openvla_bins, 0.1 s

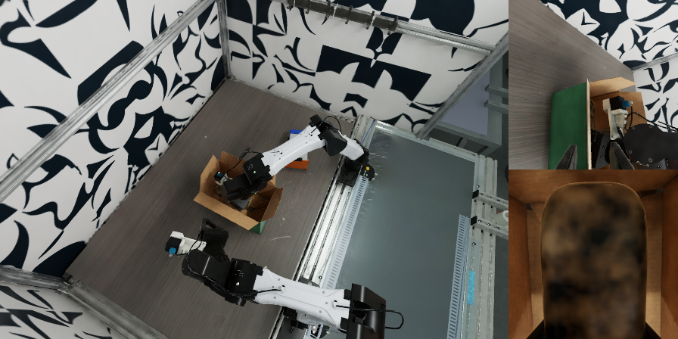R -65 106 964, -32 32 89, 50 -74 44, 62. L -140 160 727, -36 -51 78, 35 -85 -40, 29. Camera 944, 0 -50 -87

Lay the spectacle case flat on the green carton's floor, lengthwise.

128 128 128 128 129 128 131 128 128 128 128 128 128 83
